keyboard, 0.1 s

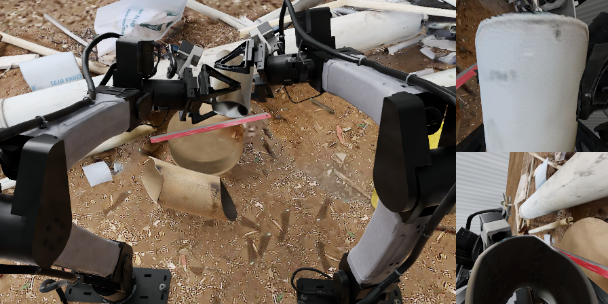R 0 485 498, -94 30 16, 32 93 18, 81. L -2 490 446, 95 23 19, 27 -94 -22, 84. Camera 699, 0 84 54, 100 0 0

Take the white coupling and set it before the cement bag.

R> a1 r1 s1 i1 x20 L> z8
